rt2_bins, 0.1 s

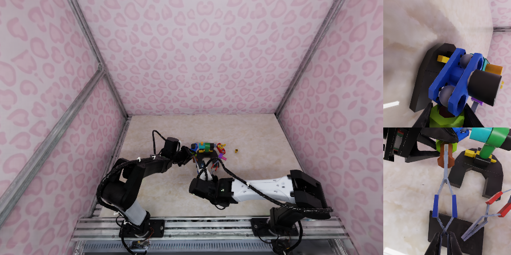R 190 15 109, 68 18 -71, 32 -95 7, 11. L 342 67 87, 43 -70 -57, 23 -53 82, 34. Camera -133 67 872, 66 0 -75, -1 -100 -1

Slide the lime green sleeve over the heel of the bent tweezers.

0 130 129 128 128 128 128 255 128 128 128 128 128 128 255
